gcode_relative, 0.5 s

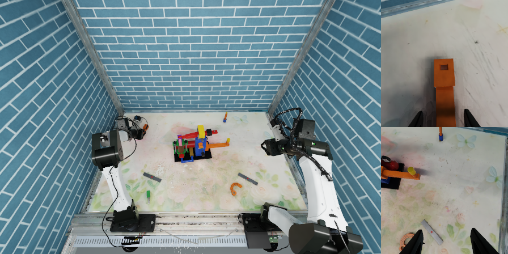R 274 -321 257, 60 14 -78, 23 -97 0, 54. L 537 374 25, 69 -23 -69, -31 -95 1, 45. Camera -123 35 861, 64 0 -77, 0 -100 -1

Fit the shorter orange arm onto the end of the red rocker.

T1 G91 G1 X0.0 Y0.0 Z0.0 A0.0 B0.0 C0.0 S54.3
T2 G91 G1 X8.3 Y-3.0 Z-8.3 A0.0 B0.0 C0.0 S45.4
